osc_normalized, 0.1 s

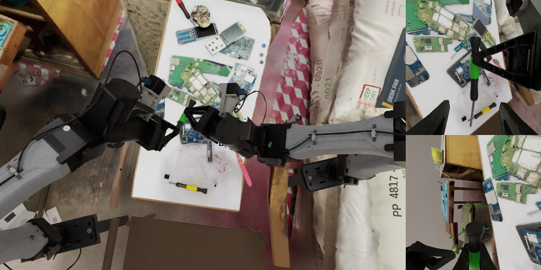R 225 -20 153, 69 60 -40, -18 -39 -90, 13. L 196 42 183, 10 -64 -76, -69 -60 41, 61. Camera 10 2 829, 22 -6 -97, -23 -97 1

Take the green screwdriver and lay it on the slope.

[0.000, 0.000, 0.000, 0.000, 0.000, 0.000, 1.00, -0.016, -0.024, -0.020, -0.002, 0.004, 0.008, -0.30]
